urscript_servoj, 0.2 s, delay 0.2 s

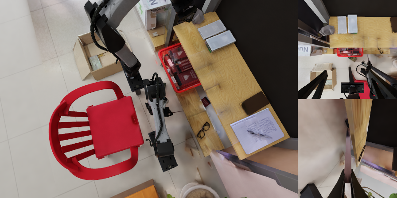R joints 78 172 64 -5 51 23, 168 -69 195, 70 -40 -59, 55 -21 81, 12. L joints 13 78 98 -83 6 11, 279 277 766, 47 -1 -88, 0 -100 1, 93. Camera -26 -98 1232, 8 19 -98, 93 -37 0
servoj([1.3577, 3.0060, 1.1219, -0.0807, 0.8853, 0.3981]) # right
rq_move(221) # right
servoj([0.2279, 1.3565, 1.7177, -1.4522, 0.1119, 0.1925]) # left
rq_move(0) # left

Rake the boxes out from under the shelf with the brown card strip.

servoj([1.3033, 3.2228, 1.2290, -0.0801, 1.0188, 0.5164]) # right
rq_move(255) # right
